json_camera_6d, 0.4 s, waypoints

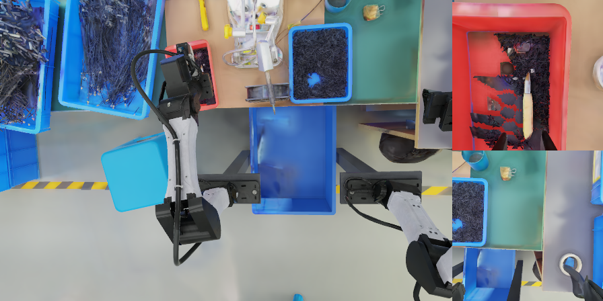R 436 -112 640, 11 -58 81, 98 -5 -17, 92. L -81 -198 942, 9 -46 89, 97 -14 -18, 24. Camera 1032, -16 13 -98
{"right": {"position": [0.436, -0.112, 0.640], "rotation": [-0.135, -0.813, -0.566, 0.985, -0.046, -0.169], "gripper": 0.092}, "left": {"position": [-0.081, -0.198, 0.942], "rotation": [-0.202, -0.879, -0.431, 0.975, -0.138, -0.175], "gripper": 0.024}}

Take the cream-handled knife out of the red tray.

{"right": {"position": [0.436, -0.112, 0.640], "rotation": [-0.136, -0.813, -0.567, 0.984, -0.046, -0.169], "gripper": 0.092}, "left": {"position": [-0.070, -0.205, 1.005], "rotation": [-0.199, -0.884, -0.423, 0.975, -0.136, -0.175], "gripper": 0.024}}
